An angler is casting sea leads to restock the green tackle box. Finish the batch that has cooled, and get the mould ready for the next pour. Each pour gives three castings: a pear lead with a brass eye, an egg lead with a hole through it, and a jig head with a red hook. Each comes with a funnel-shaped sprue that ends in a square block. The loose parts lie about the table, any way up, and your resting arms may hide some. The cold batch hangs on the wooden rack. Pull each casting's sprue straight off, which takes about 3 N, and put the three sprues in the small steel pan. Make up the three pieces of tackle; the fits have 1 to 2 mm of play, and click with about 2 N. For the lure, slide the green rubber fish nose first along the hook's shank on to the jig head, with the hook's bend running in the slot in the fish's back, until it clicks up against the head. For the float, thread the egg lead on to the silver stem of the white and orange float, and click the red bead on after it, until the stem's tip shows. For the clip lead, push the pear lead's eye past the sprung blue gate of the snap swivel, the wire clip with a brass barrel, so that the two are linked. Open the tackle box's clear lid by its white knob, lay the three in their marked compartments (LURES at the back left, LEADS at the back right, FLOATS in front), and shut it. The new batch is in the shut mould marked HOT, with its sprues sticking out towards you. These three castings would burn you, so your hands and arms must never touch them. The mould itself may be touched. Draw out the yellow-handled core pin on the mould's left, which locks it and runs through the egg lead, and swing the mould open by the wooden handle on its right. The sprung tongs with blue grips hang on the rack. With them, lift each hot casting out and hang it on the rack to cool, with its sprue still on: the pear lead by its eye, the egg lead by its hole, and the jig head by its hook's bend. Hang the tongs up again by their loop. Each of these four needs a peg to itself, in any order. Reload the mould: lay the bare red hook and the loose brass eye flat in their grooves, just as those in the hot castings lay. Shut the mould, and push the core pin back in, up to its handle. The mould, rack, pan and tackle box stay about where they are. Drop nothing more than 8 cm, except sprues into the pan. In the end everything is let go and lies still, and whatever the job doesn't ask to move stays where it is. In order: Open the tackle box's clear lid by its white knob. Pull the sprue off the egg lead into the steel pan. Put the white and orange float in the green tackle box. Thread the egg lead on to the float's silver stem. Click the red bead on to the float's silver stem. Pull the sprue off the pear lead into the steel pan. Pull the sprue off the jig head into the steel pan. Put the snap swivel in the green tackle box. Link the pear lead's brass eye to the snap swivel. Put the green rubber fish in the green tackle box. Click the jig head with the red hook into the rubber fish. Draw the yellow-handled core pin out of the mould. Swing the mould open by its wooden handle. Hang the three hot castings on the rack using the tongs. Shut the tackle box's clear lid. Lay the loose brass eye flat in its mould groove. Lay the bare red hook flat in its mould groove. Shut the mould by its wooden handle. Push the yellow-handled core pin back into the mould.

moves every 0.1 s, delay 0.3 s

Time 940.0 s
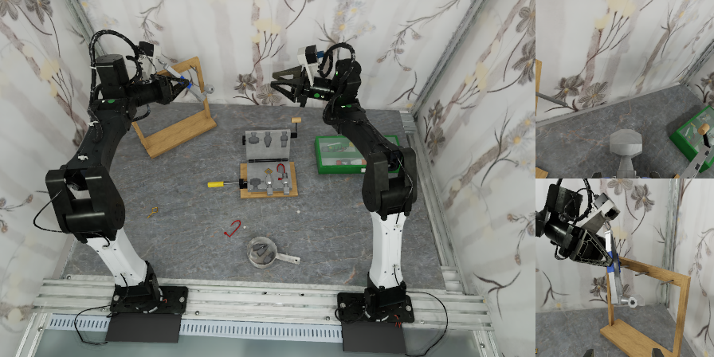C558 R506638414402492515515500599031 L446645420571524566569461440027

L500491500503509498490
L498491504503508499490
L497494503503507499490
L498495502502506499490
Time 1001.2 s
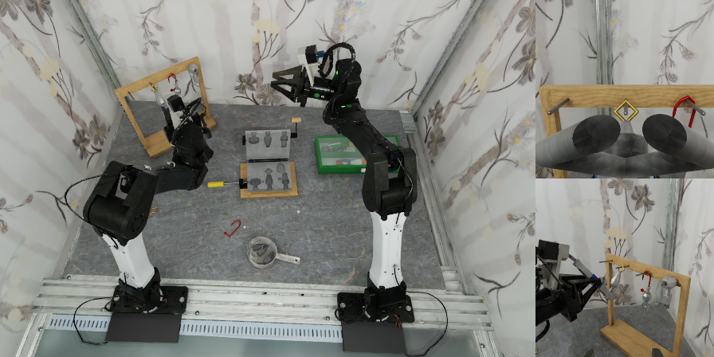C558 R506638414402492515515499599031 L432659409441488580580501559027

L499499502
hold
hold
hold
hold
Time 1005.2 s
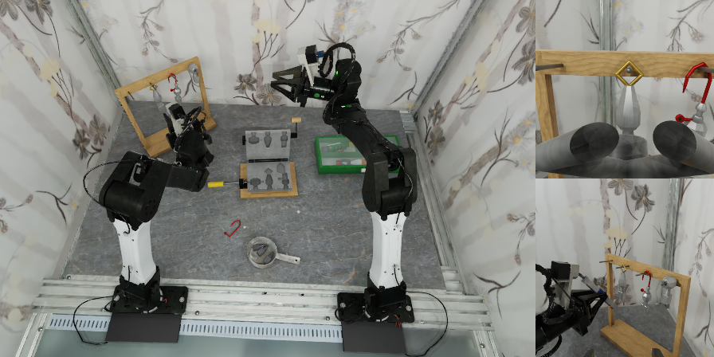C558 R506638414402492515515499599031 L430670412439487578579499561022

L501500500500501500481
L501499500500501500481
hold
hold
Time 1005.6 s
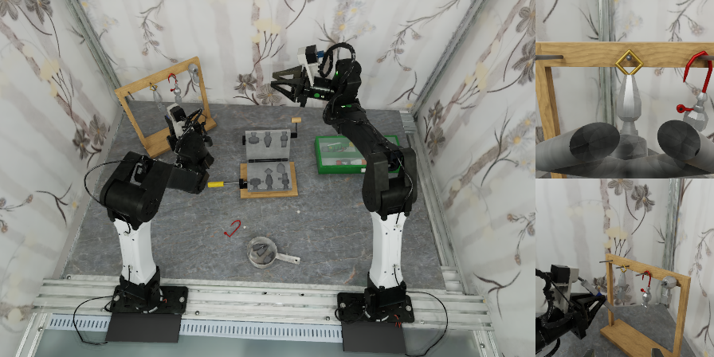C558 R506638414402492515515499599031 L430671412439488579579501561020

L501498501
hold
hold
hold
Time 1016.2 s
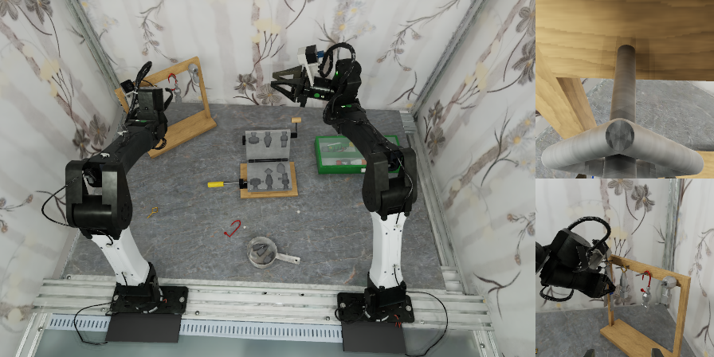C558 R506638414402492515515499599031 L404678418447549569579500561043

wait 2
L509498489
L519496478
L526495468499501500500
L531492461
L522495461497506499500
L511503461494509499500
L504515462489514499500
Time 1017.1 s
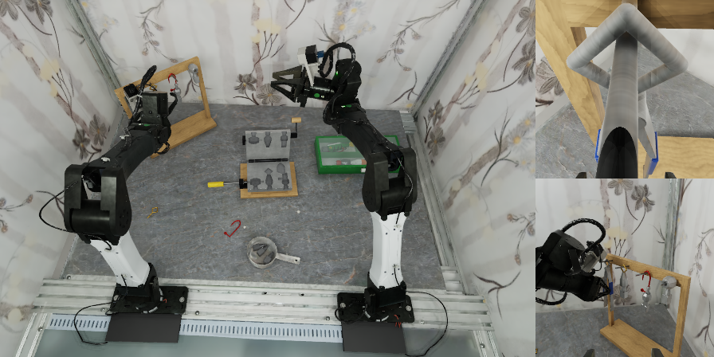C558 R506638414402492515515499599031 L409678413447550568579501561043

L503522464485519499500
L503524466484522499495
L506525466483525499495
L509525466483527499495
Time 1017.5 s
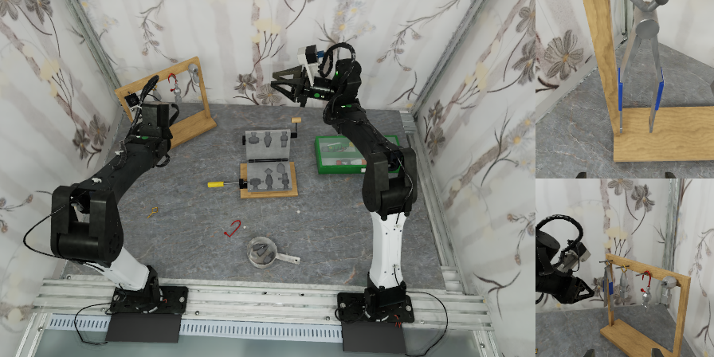C558 R506638414402492515515499599031 L412678401452553570583503556043

L510525466483528499500
L511526466483528499500
L511527465483528499500
L512527464482529498500
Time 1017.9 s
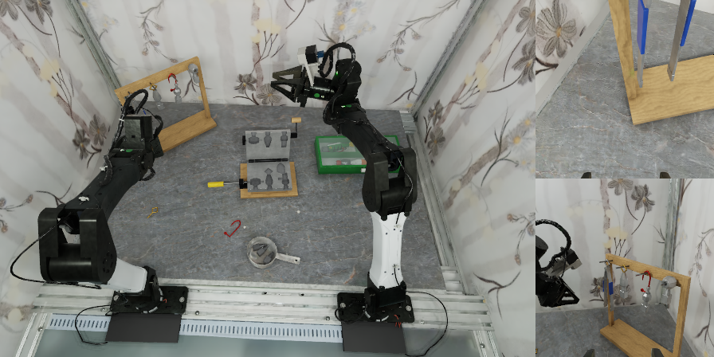C558 R506638414402492515515499599031 L409684391464564568591509539037

L512527463482529498495
L512527462483529497494
L514528460483529497500
L514528459483529497500
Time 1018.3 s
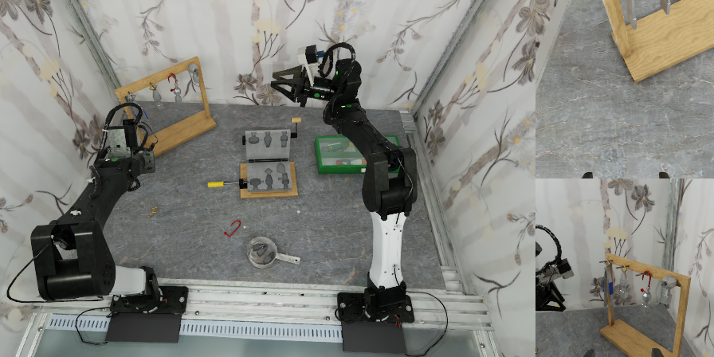C558 R506638414402492515515499599031 L408690382478575563597514518035

L514526459483529497500
L514526459483529496495
L514526459484529496495
L515526460484527495495
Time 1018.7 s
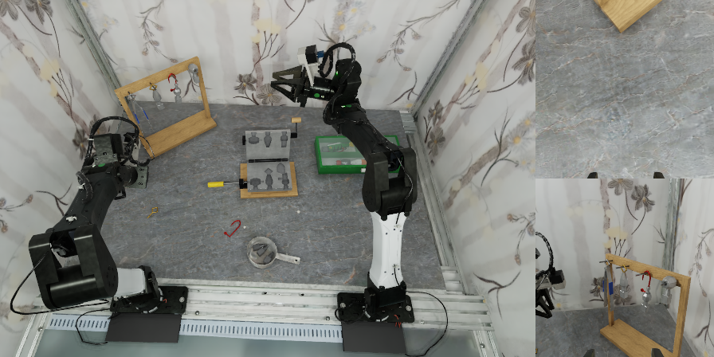C558 R506638414402492515515499599031 L407696371490584553599514495031

L515525463485525495500
L515523467487522494500
L515518475490517494500
L515516478492514494500
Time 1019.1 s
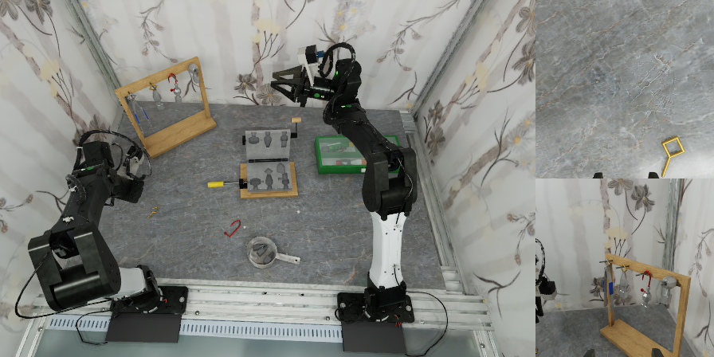C558 R506638414402492515515499599031 L406701362500591541595512473025

L515514480493513494500
L513514480493511494500
L513514481493510494500
L513514481493510493500
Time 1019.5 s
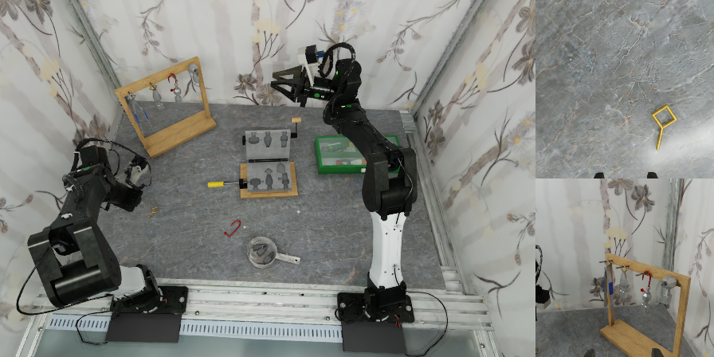C558 R506638414402492515515499599031 L406705356505594532591509459024

L513513481493510493500
L513513481493509493500
L514511484495508494500
L514509487496506494500
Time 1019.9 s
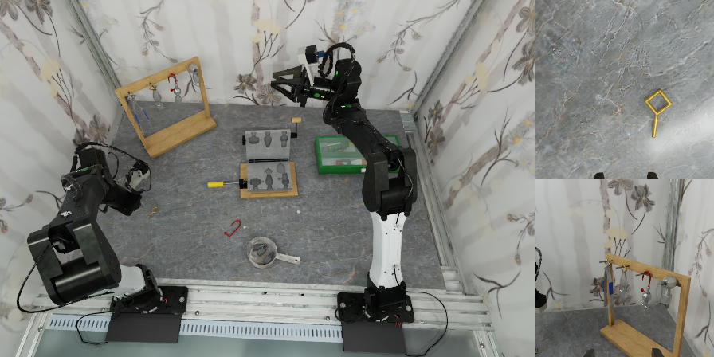C558 R506638414402492515515499599031 L405707353507596528588507453024

L514508489497505494500
L513507490497504494500
L513507490497503493500
L513507491497503493500
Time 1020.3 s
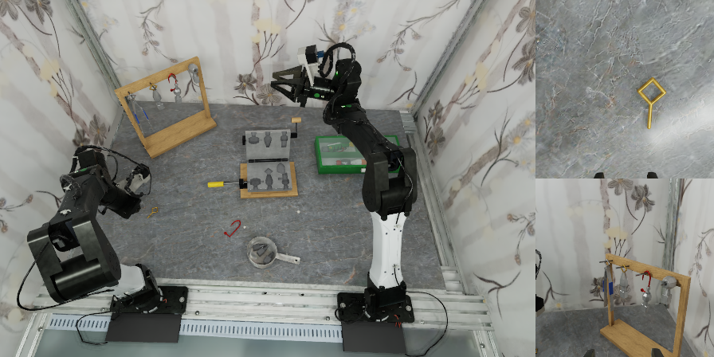C558 R506638414402492515515499599031 L405708352508597525586506449024

L511506492498502494500
L508503495499502496500
L505501497
L502499500
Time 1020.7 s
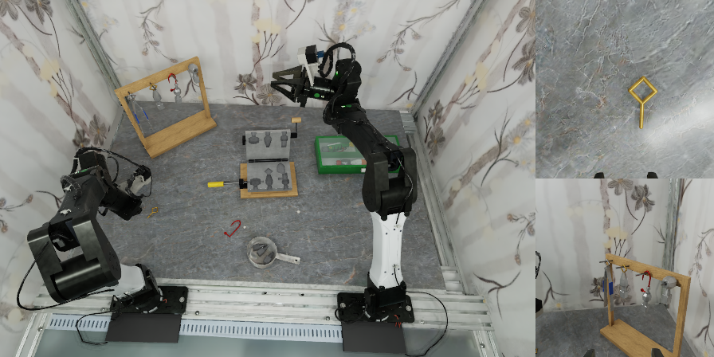C558 R506638414402492515515499599031 L407709350511597523585503447024

hold
hold
hold
L501511502
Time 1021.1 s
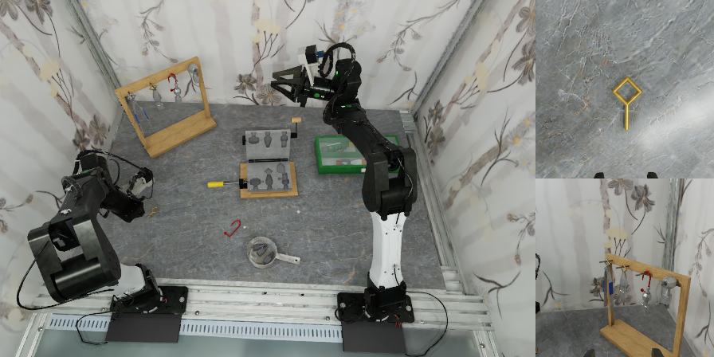C558 R506638414402492515515499599031 L409710349514597522584500446024

L501521504
L502524506
L501522510
L499517513502500502500
L499515512502499502500
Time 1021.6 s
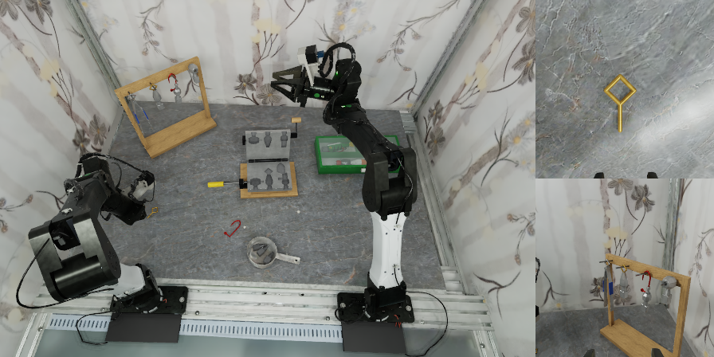C558 R506638414402492515515499599031 L409713348515597520584498446024

L499512510502499502500
L500510508
L499509508
L500510508
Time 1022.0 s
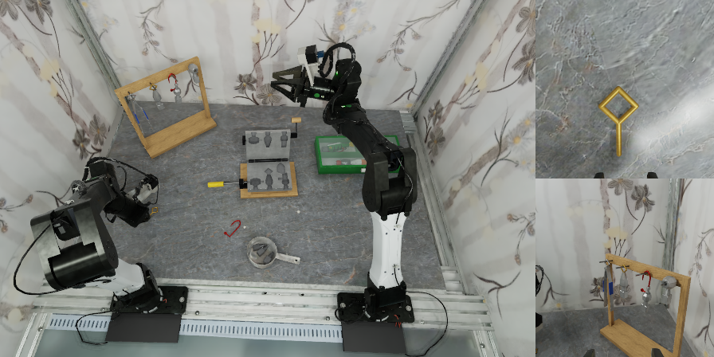C558 R506638414402492515515499599031 L410719349516597520584498445024

L500511507
L500511506
L499508505
L498504505
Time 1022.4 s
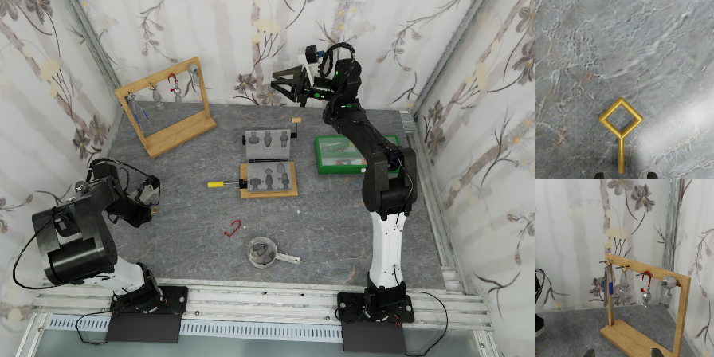C558 R506638414402492515515499599031 L410722350515597521584498445024

L499502505
L499502505
L499502504
L499503503
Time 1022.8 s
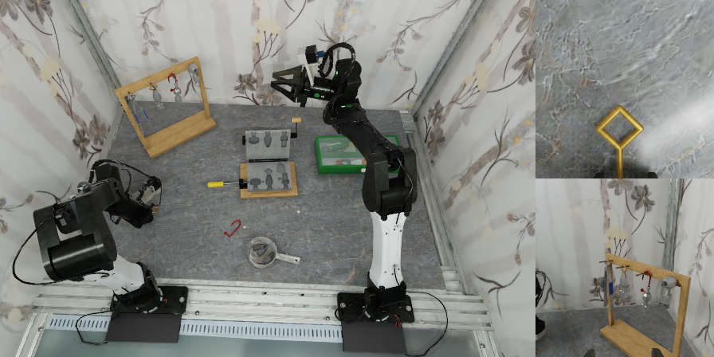C558 R506638414402492515515499599031 L410723351516597521584498445024

L498502502
L498502501
L498502501
L498502500
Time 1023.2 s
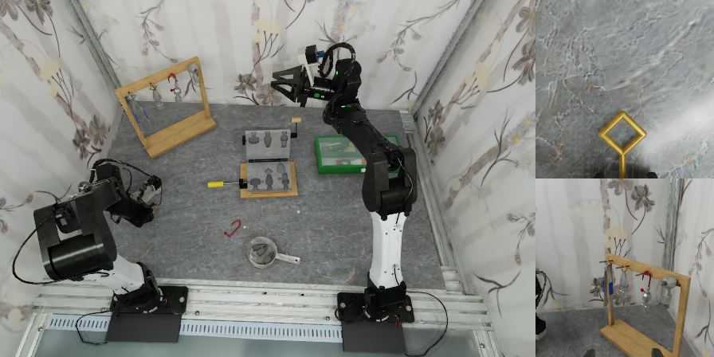C558 R506638414402492515515499599031 L411724351515596522584499446024

L498502500
L498502501
L498502500
L498502500
L499502500
L498502500
L498502500499500501476
L498502500499500501476
L500502499499500500492
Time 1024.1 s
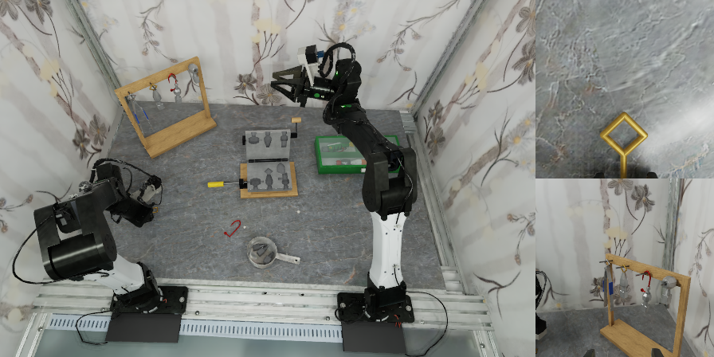C558 R506638414402492515515499599031 L411724352515596522584499446024

L501502497
L501502497
L501502497
L501502498
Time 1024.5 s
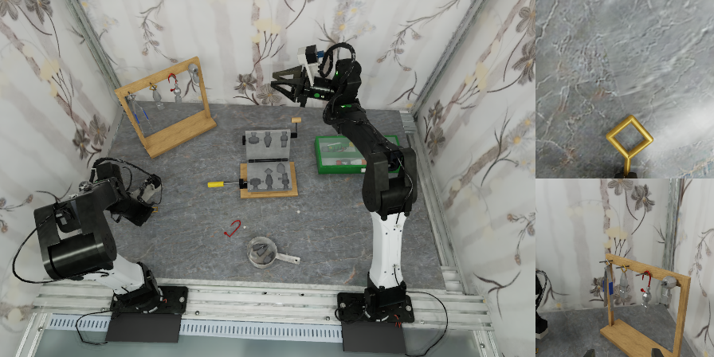C558 R506638414402492515515499599031 L410724353514596523584501446003

L501502498
L501502498
L501502498
L501502497
L501502497
L501502497
L501502497
L501502497
L501502497
L501502497
L501502497
L501502497
L501488498
L501474497
L515465502499497499498
L528457511502495500498
L538460516504492499498
L539466515504489498498
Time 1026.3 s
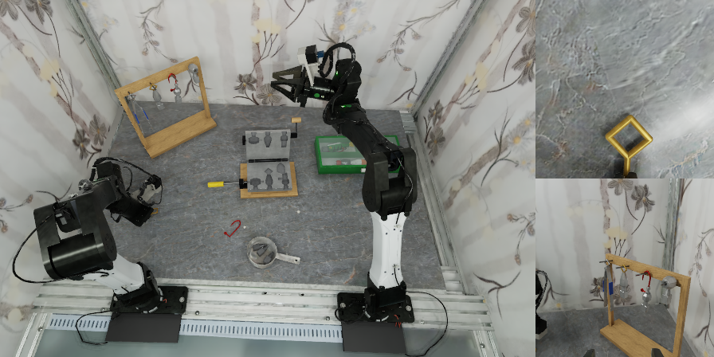C558 R506638414402492515515499599031 L411722351514597520584499446003

L536471515503486498498
L535472516504485498498
L535470520506485498498
L535470521506484498498
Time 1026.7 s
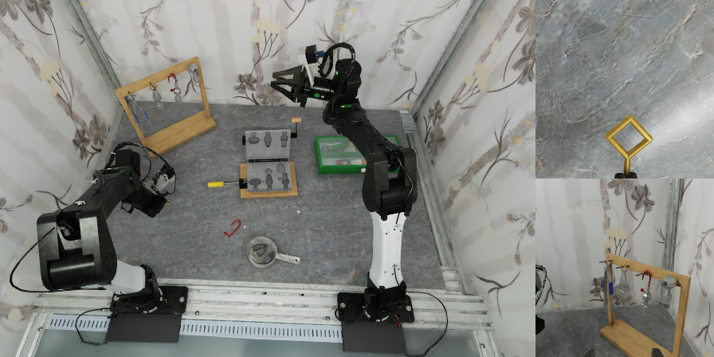C558 R506638414402492515515499599031 L423714354514597519585498448003

L535470521507484498498
L536472522506484498498
L536476520505484497498
L536479521504484497498
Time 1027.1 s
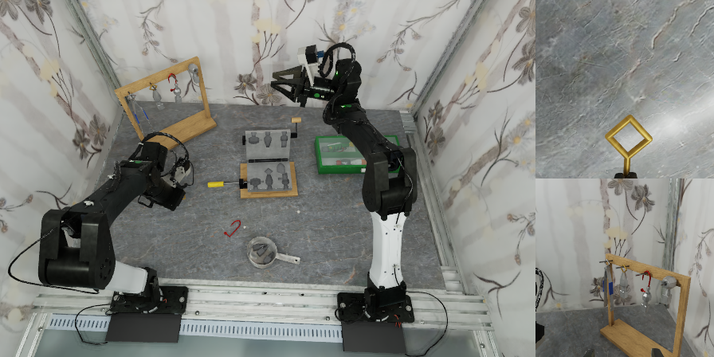C558 R506638414402492515515499599031 L437709357513597520590498456003

L536479520505484497498
L537478521505485497498
L538478521505485497498
L538479522505485497498
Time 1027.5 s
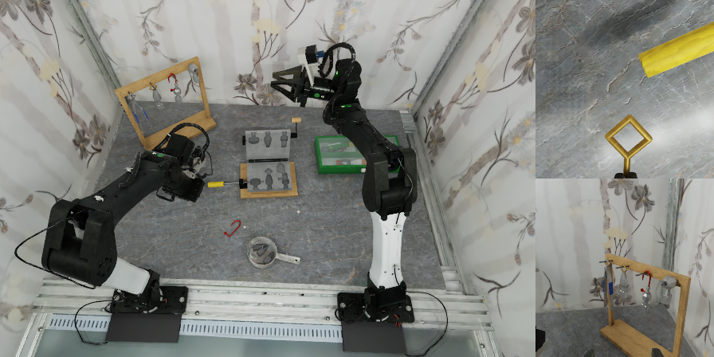C558 R506638414402492515515499599031 L450704362512597523594497465003

L537480521505485497498
L537481521505485497498
L537481521505485497498
L538481521505485497498
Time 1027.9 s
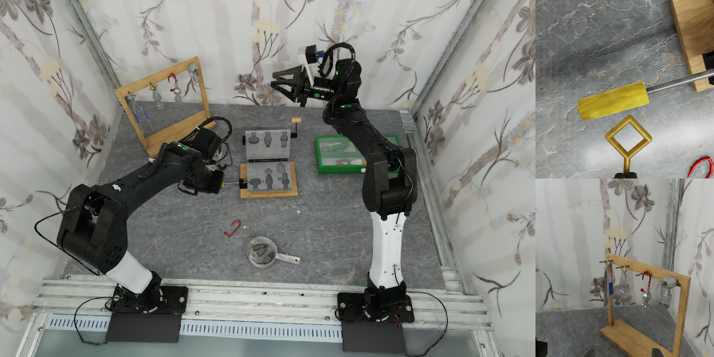C558 R506638414402492515515499599031 L464702366510596525597496474003

L538482520505486497498
L538483520505486497498
L537485519504486498498
L537486519504486498498
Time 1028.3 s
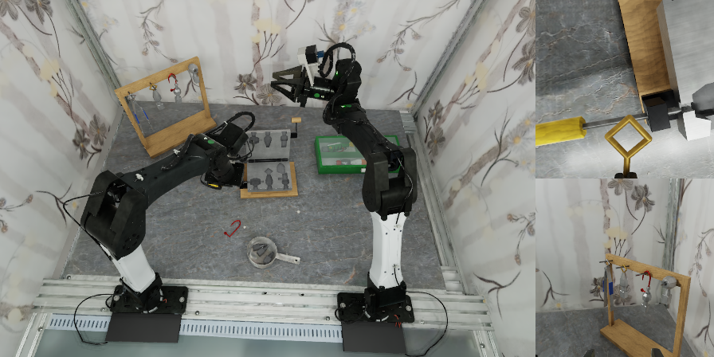C558 R506638414402492515515499599031 L479700370509596527599495484003

L536487519504486498498
L532487517504487498498
L521487513504489498498
L515491511503491499498
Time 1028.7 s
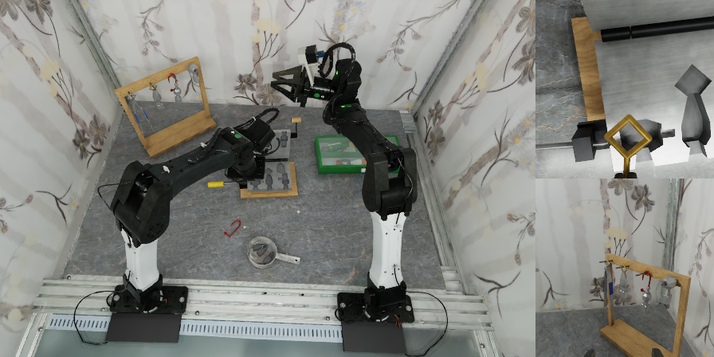C558 R506638414402492515515499599031 L493699375507595529600494494003

L512494510502492500498
L513495512502493500498
L511495510502494500498
L504496506502496501498
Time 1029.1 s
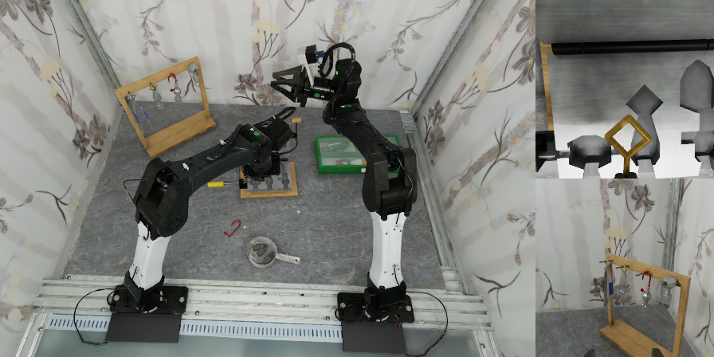C558 R506638414402492515515499599031 L502699378506595530600493503003

L500496506502497501498
L498496506502498501498
L499497507
L499498507502499501498
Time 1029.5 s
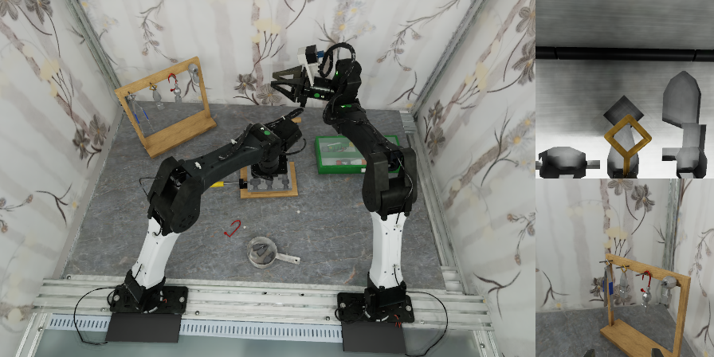C558 R506638414402492515515499599031 L506701379503596529600494507003

L499497507
L499495507
L500492507503499500498
L499490507503499500498
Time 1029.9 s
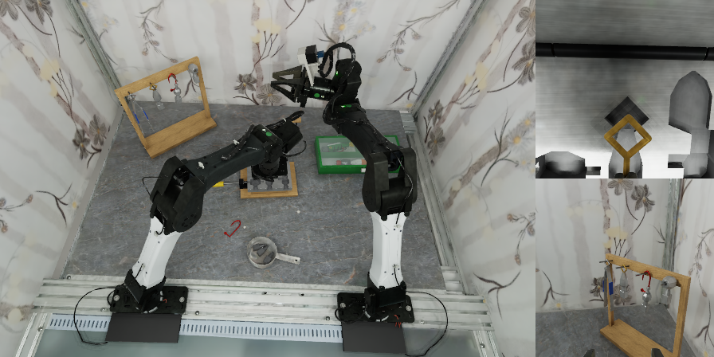C558 R506638414402492515515499599031 L506704379501596528600496508003

L500490507504499499498
L499490507504499499498
L499489507504499499498
L499490505503499499498
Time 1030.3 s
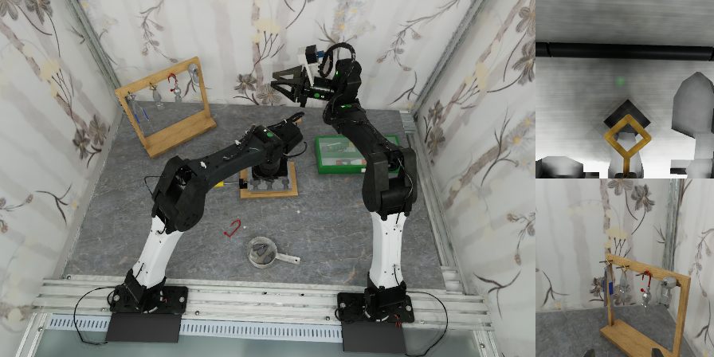C558 R506638414402492515515499599031 L506705379501596527600497508003

L500490504
L501491503
L501492502
L500493501
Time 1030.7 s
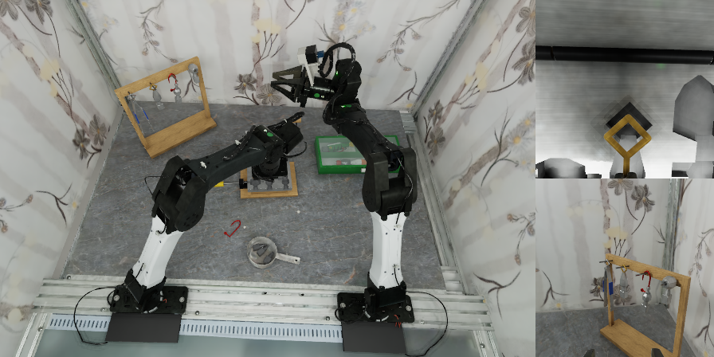C558 R506638414402492515515499599031 L506705379500596528600498508003

L500494501
L501494500
L501494500
L500495500
L500496500
hold
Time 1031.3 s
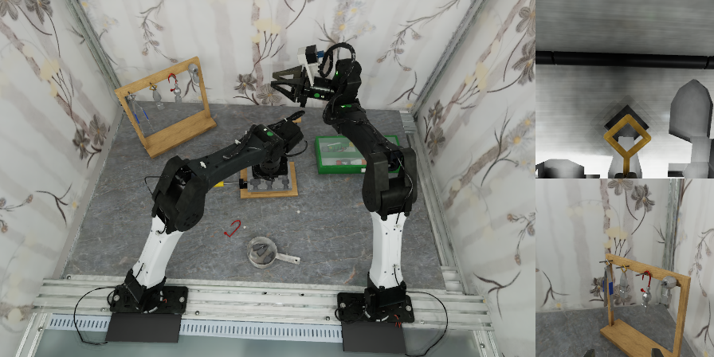C558 R506638414402492515515499599031 L506704380500596529600497508003

hold
L500502500
L500502499
L500502500
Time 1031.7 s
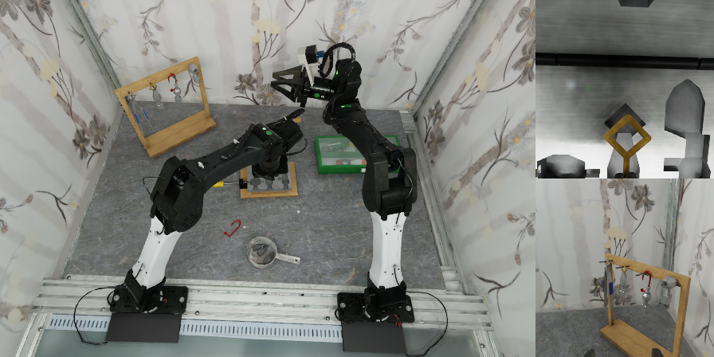C558 R506638414402492515515499599031 L506702380501595530600496508003

hold
L500502500
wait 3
L500506499499500501498
L500511499498500502498
L500514498497500503498
L500517498497500503498
L500520498497500504498
L499524498496500504498
L498525498496500504498
L498525498496500504498
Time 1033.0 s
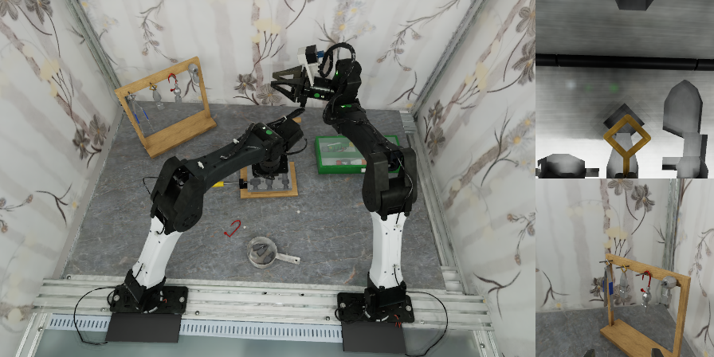C558 R506638414402492515515499599031 L506702380501595530600496508003

L499522498496500504498
L499520498497500503498
L499518498497500503498
L499515498498500503498
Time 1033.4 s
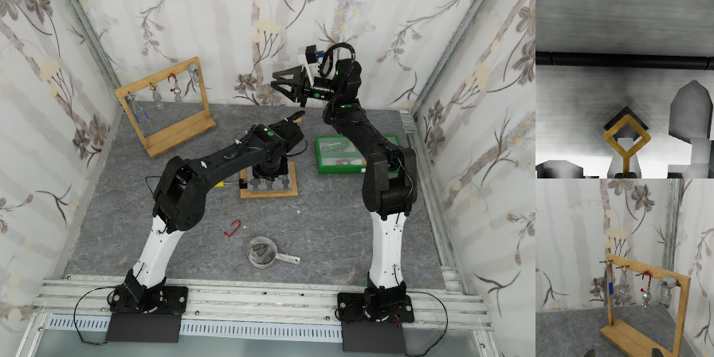C558 R506638414402492515515499599031 L506705380500596529600498508003

L499515498498501503498
L499515498498500503498
L499513499498500502498
L499510499
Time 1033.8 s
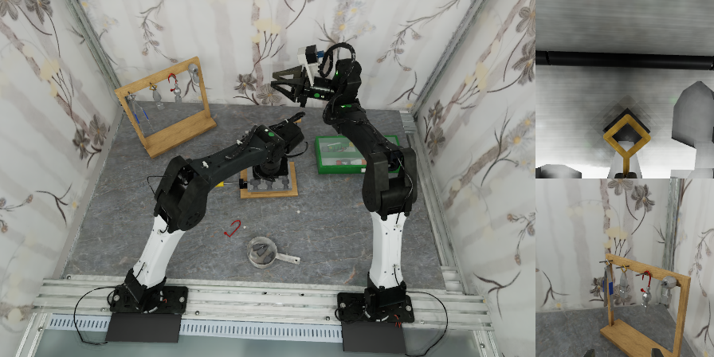C558 R506638414402492515515499599031 L506706380499596528600498508003

L499505499
L499503499
L499503499
hold
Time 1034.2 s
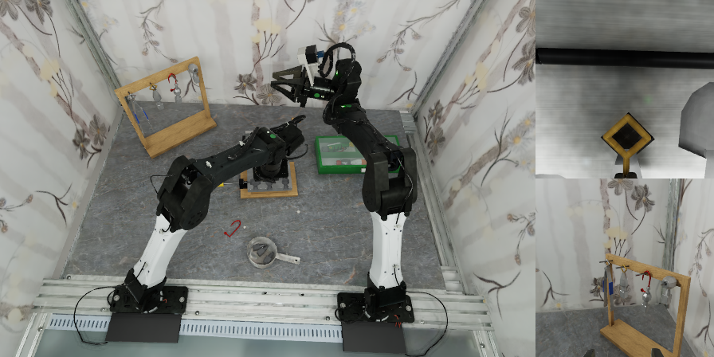C558 R506638414402492515515499599031 L506709380498596527600500508003

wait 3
L499501499499500501514
L499501499499500501508
L499500499500500501505
hold
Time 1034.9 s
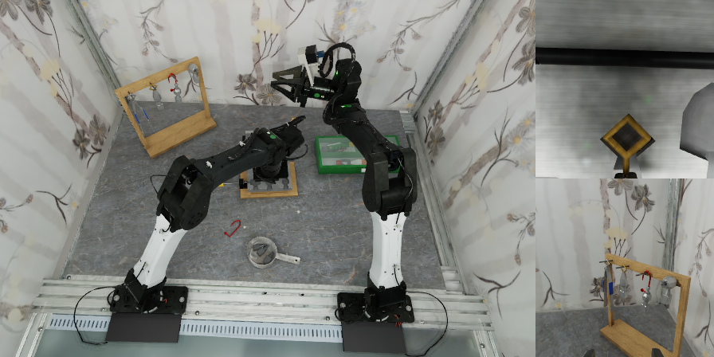C558 R506638414402492515515499599031 L506709380498596527600500508004

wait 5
L500496501
L500492501
L500481498
L500470494
L501463492
L502458489
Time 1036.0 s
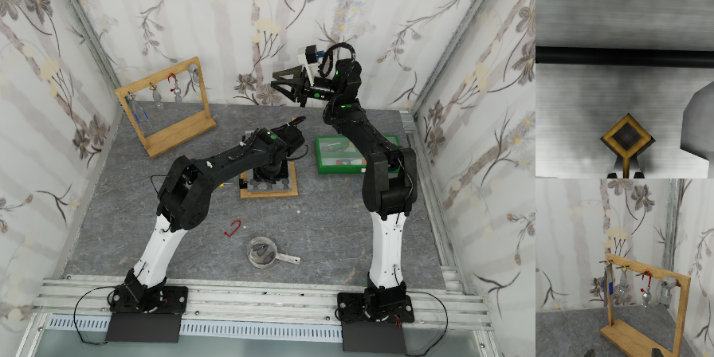C558 R506638414402492515515499599031 L506709380497596526600501508011

L502465491
L501473493
L499481495
L499483497
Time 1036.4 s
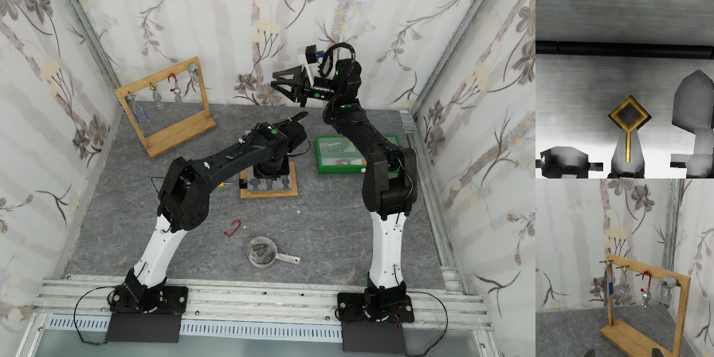C558 R506638414402492515515499599031 L506702378496596526600502509011

L501483499502500497500
L502482500502500497500
L502483500502500497500
L502484500502500496500
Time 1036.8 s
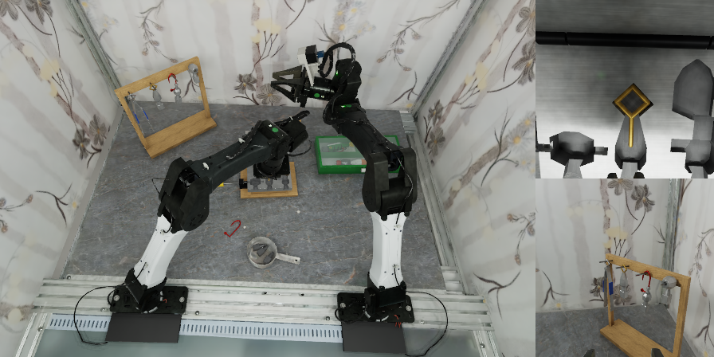C558 R506638414402492515515499599031 L505701377494597525600504509011

L502489500501500497500
L501495499
L501502499
L501505499
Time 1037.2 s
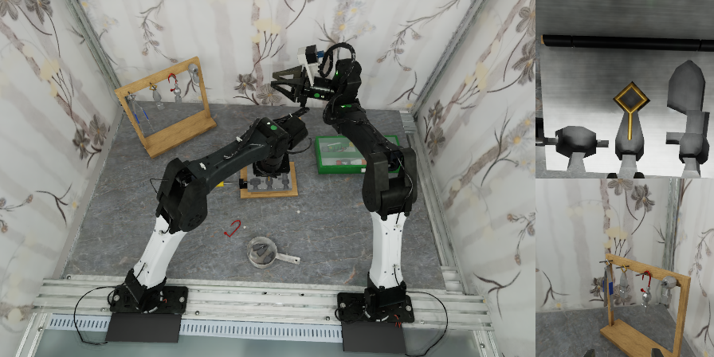C558 R506638414402492515515499599031 L506697377496596527600501509011

L501505499
L501505499
L501504500
L501504500
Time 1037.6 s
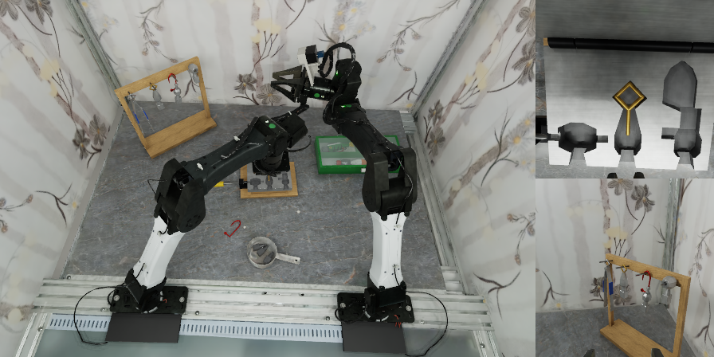C558 R506638414402492515515499599031 L506695377497596527600500509011

L500504500
L500504500
L500504501
L500504501
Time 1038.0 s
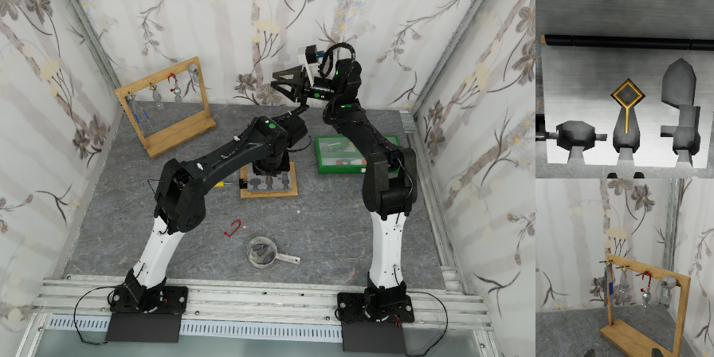C558 R506638414402492515515499599031 L506696377498596527600500509011

L492508489502507500500
L485512477503513500500
L482508473504515499500
L489493477509518494500
L494489480512520491500
L493493481511519492500
L492498480510520493505
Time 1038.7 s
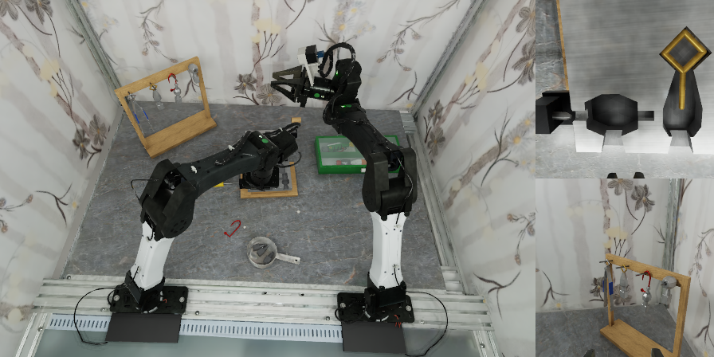C558 R506638414402492515515499599031 L498703368495597523600505500011

L491500479510521493505
L492500480509520494500
L491498478510521494500
L492499478511521494500
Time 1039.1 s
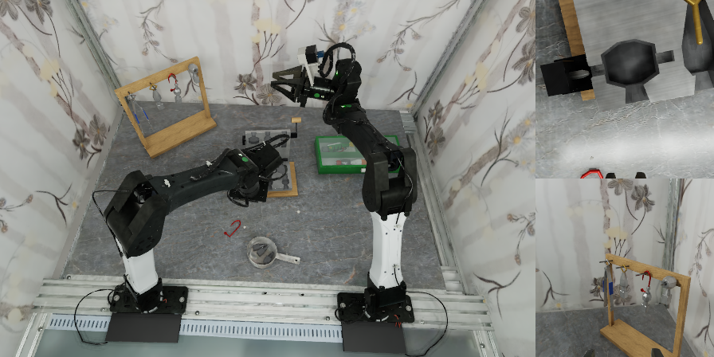C558 R506638414402492515515499599031 L491704359503596528599501484014

L491501478509520495500
L490501477509520495505
L491501479509520494505
L490502477508519495500
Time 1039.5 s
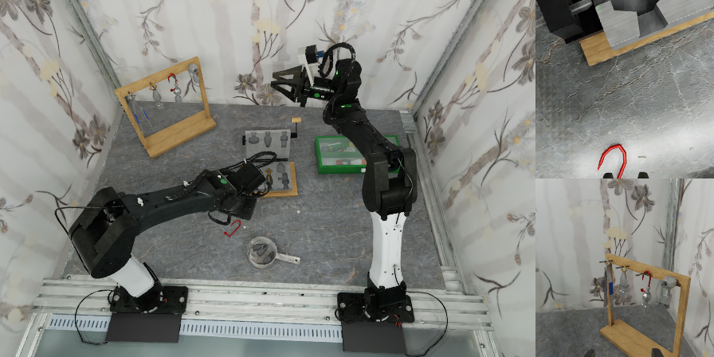C558 R506638414402492515515499599031 L484707349511594531594500467015

L497498487507515495500
L500497490507513496500
L500499491506512496500
L497501488506511497500
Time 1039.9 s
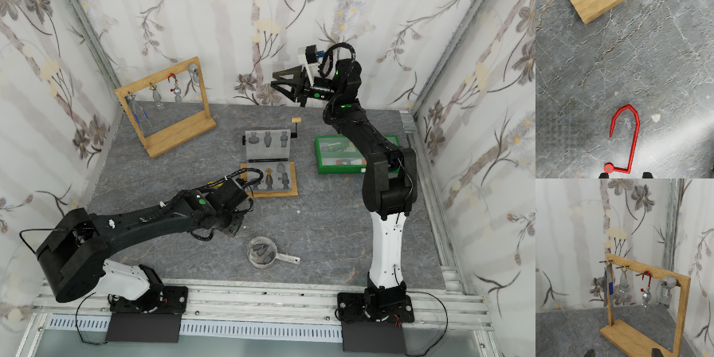C558 R506638414402492515515499599031 L478709341519592533588499452019

L498500490505510497500
L500499492505509497500
L500498494504508497500
L500499494504508497500
